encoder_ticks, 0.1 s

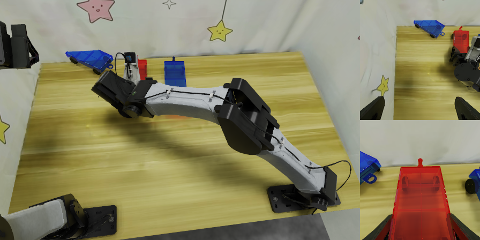R joints 60 149 122 -27 49 46, 410 146 44, 85 -5 -53, -5 -100 1, 71. L joints 12 76 99 -83 7 10, 274 348 315, 50 -2 -86, 0 -100 2, 92. Camera -38 87 631, 44 -11 -89, -12 -99 6
2733,3747,3438,1739,2609,2573,71,2187,2913,3173,1098,2129,2166,92

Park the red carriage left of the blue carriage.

2732,3748,3435,1735,2605,2567,92,2187,2913,3173,1098,2129,2166,92
